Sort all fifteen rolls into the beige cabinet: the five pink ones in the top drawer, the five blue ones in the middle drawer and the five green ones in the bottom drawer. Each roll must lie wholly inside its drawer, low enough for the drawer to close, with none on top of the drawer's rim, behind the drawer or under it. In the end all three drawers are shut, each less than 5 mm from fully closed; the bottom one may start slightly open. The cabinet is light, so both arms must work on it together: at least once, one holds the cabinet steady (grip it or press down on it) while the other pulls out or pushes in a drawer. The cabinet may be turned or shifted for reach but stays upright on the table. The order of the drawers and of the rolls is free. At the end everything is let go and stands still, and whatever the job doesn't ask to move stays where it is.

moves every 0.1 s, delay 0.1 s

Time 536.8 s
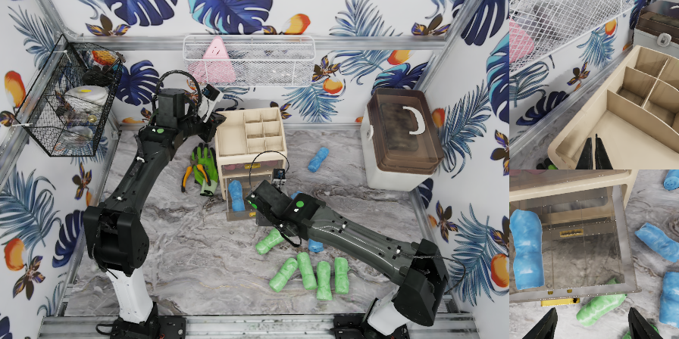C556 R514694348493583555600508500063 L477664407564544563569504427005

R532500492503509499500 L497526495490499502500
R535507493503509498500 L497527495490499502500
R543514491503510497500 L497527495489499502500
R531506495504508498500 L497527495489499502500
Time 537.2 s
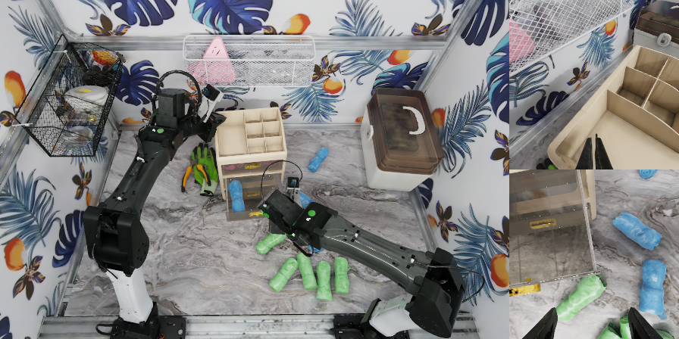C556 R526700343501584554600503494063 L477664407564544563569504427005

R528504499505508500500 L497526495490499502500
R529507501505508500500 L497526495490498502500
R538515498504509498500 L497527495490498502500
R528508499504507499500 L497527495489499502500
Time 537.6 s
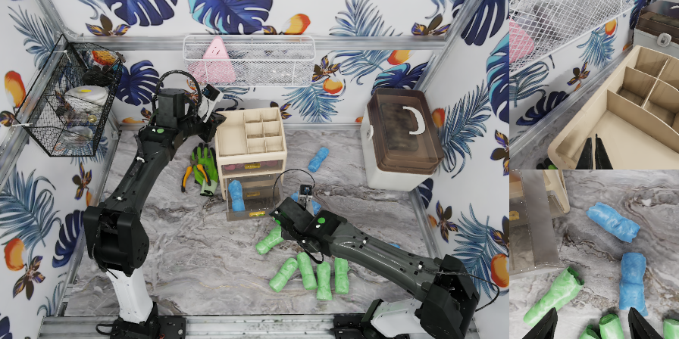C556 R536705342507584553599499487063 L477664407564544563569504427005

R525506501505506500500 L497526495490499502500
R524505503505506500500 L497526495489499502500
R527508502505506499500 L497526495490499502500
R523505502504504499500 L497526495490499502500
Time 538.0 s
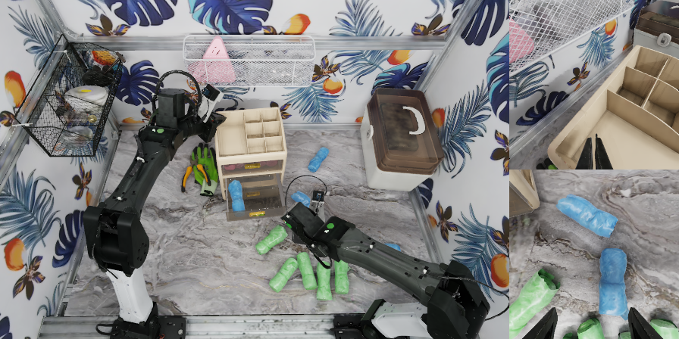C556 R544711341512584553598498481063 L477664407564544563569504427005

R516504502505503499500 L497526495490499502500
R512503503505502500500 L497526495489499502500
R510503503504501500500 L497526495489499502500
R509502503504501500500 L497526495490499502500
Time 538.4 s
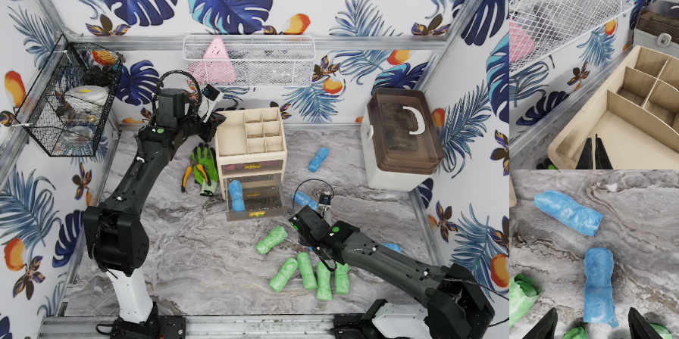C556 R548715341514584552598497479063 L477664407564544563569504427005

R506497503504501500500 L497526495490498502500
R503498502504501500500 L497526495490498502500
R503499502504501501500 L497527495489499502500
R504502502504501500500 L497527495489499502500
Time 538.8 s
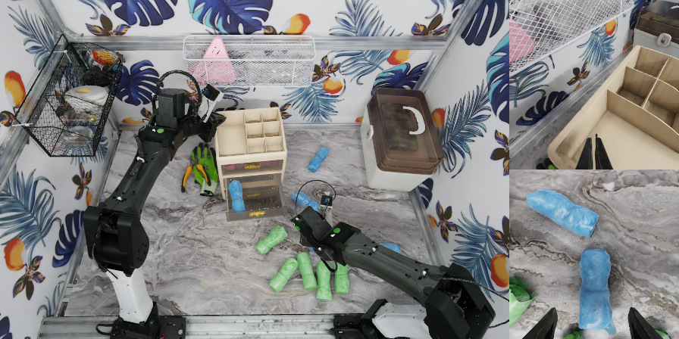C556 R549716341514583553598497479063 L477664407564544563569504427005

R504504502503501500500 L497526495490499502500
R503501502503501500500 L497527495490499502500
R503499502 L497526495490499502500
R503498501 L497526495490499502500
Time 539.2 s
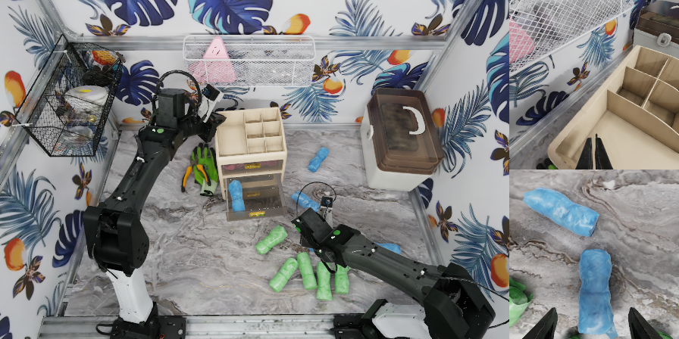C556 R549717342513583554598498478063 L477664407564544563569504427005

R504498501 L497526495490499502500
R504498500 L497527495489499502500
R504498500 L497526495490499502500
R504499500 L497526495490499502500
R504498500 L497526495490499502500
R504498500 L497527495489499502500
R504499500 L497526495490499502500
R504499500 L497526495490499502500
R504499500 L497527495490498502500
R504499500 L497527495490499502500
R504499500 L497527495489499502500
R504498500 L497526495489499502500
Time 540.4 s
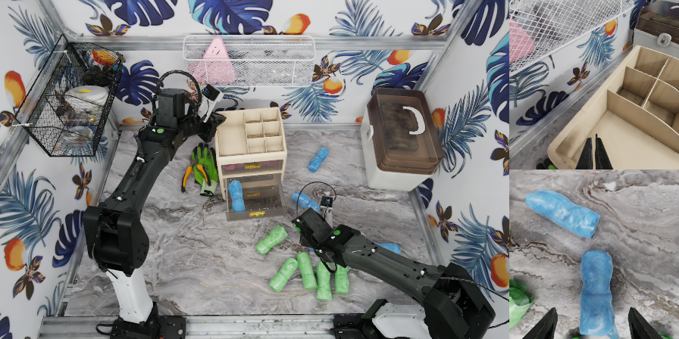C556 R549718342513583554598499478063 L477664407564544563569504427005

R503498500 L497526495490499502500
R502497500 L497526495490499502500
R502498500 L497527495489499502500
R502498500 L497526495489499502500
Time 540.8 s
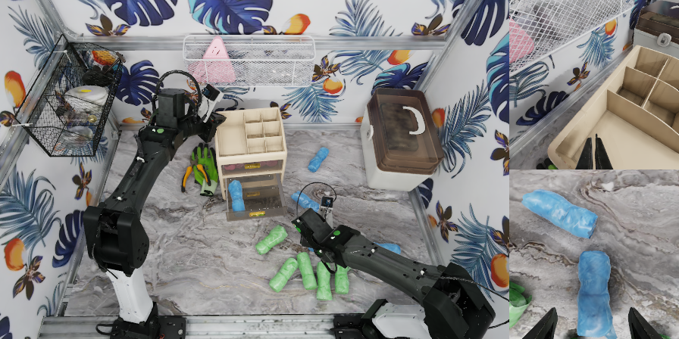C556 R550718342515583555597498478063 L477664407564544563569504427005

R501498500 L497526495490499502500
R501497500 L497526495490498502500
R501497500 L497527495489498502500
R501497500 L497526495489499502500
R501497500 L497526495490499502500
R501497500 L497526495490499502500
R501499500503500499500 L497526495490499502500
R500501500505500499500 L497526495489499502500
R499507500508499499500 L497526495490499502500
R497510501511499499500 L497526495490499502500
R495515503512499499500 L497526495490499502500
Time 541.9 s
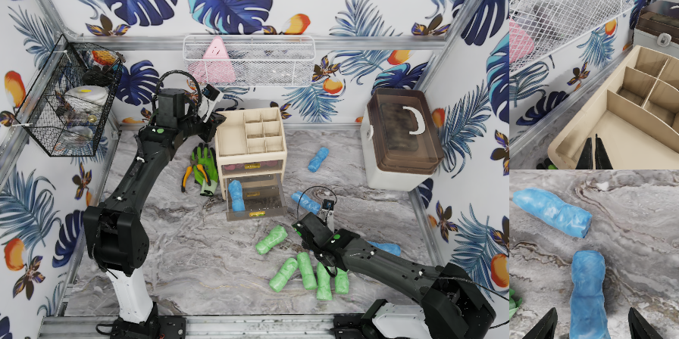C556 R552720341517580557597496478063 L477664407564544563569504427005

R494517506512500500500 L497526495490499502500
R494518509510501501500 L497526495489499502500
R494519509507501502500 L497526495490499502500
R493515509505500503500 L497526495490499502500
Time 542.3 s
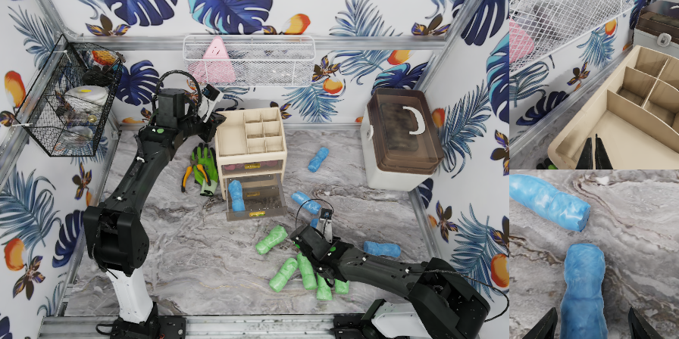C556 R552729341519575563597494478063 L477664407564544563569504427005

R493513509504500503500 L497527495490498502500
R493510507503500502500 L497526495490499502500
R494509505 L497526495489499502500
R496505504 L497526495489499502500
